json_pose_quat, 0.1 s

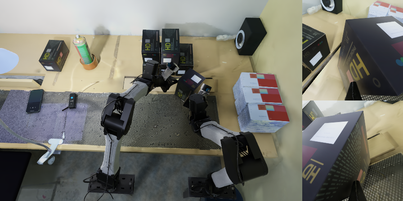R 421 -161 130, 89 -11 -43, -27 -91 -32, 0. L 500 -66 136, 32 -84 -44, -90 -41 13, 0. Camera -82 33 950, 49 3 -87, 4 -100 -1
{"right": {"position": [0.421, -0.161, 0.130], "rotation": [0.063, -0.821, 0.204, -0.529], "gripper": 0.000}, "left": {"position": [0.500, -0.066, 0.136], "rotation": [0.332, 0.731, -0.428, 0.415], "gripper": 0.000}}

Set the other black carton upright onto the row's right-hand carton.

{"right": {"position": [0.435, -0.138, 0.157], "rotation": [0.115, -0.806, 0.184, -0.551]}, "left": {"position": [0.471, -0.096, 0.141], "rotation": [0.372, 0.710, -0.451, 0.392]}}
